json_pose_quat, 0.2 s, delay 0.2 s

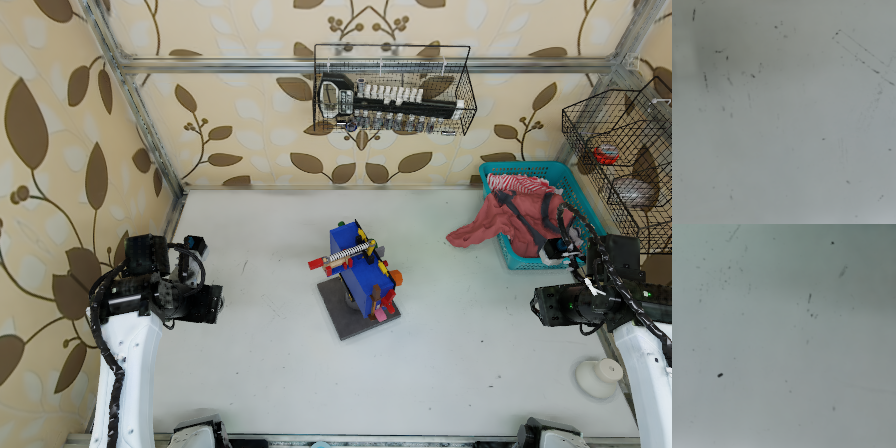R 232 -334 215, 46 2 -89, 10 -99 3, 44. L 241 332 213, 46 -7 -89, -14 -99 0, 78. Camera -120 54 893, 63 2 -78, 1 -100 -2
{"right": {"position": [0.232, -0.334, 0.215], "rotation": [0.003, 0.970, 0.052, 0.237], "gripper": 0.044}, "left": {"position": [0.241, 0.332, 0.213], "rotation": [0.019, 0.969, -0.069, 0.237], "gripper": 0.078}}

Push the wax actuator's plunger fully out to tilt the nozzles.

{"right": {"position": [0.236, -0.328, 0.215], "rotation": [-0.016, 0.969, 0.061, 0.238], "gripper": 0.045}, "left": {"rotation": [0.020, 0.969, -0.069, 0.237]}}
